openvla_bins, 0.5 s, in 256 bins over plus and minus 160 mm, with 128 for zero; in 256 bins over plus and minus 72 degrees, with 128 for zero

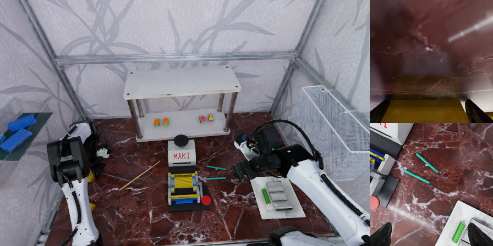R 229 172 730, -21 34 92, 88 -35 33, 88. L -453 234 908, -19 90 40, 88 34 -34, 88. Camera 828, 0 -70 -72

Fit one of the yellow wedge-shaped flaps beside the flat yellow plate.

128 128 128 128 128 128 254 128 128 128 128 128 128 255
